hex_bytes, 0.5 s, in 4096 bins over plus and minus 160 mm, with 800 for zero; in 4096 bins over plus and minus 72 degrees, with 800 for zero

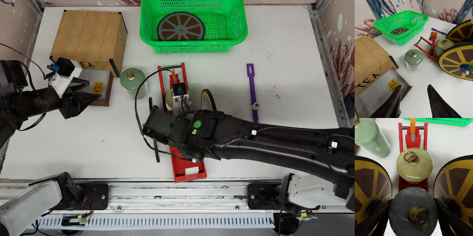R 12 592 200, -7 86 51, 99 -1 15, 80. L -247 547 281, 67 55 51, 62 -3 -78, 47. Camera 700, 0 94 34, 100 0 0

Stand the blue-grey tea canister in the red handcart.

8007F57F97FC80A81500080080080080080080077C
